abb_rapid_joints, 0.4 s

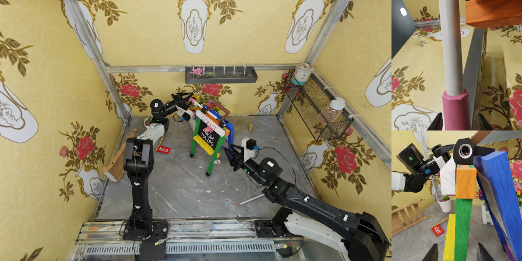R joints 40 53 27 28 3 11, 265 -81 289, 78 63 2, 62 -76 -20, 38. L joints -10 124 96 55 55 73, 532 85 369, 38 -89 26, 20 -19 -96, 36. Camera -140 64 889, 65 0 -76, -1 -100 -1
T_ROB_R: MoveAbsJ [40.4,52.8,27.0,27.7,3.2,10.9], vmax, fine, tool0;
T_ROB_R: g_MoveTo 38.4;
T_ROB_L: MoveAbsJ [-10.2,123.5,96.1,55.2,55.4,73.2], vmax, fine, tool0;
T_ROB_L: g_MoveTo 35.5;

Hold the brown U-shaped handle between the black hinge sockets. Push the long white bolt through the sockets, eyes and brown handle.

T_ROB_R: MoveAbsJ [40.3,54.0,27.7,27.4,4.1,12.3], vmax, fine, tool0;
T_ROB_R: g_MoveTo 39.1;
T_ROB_L: g_MoveTo 36.1;
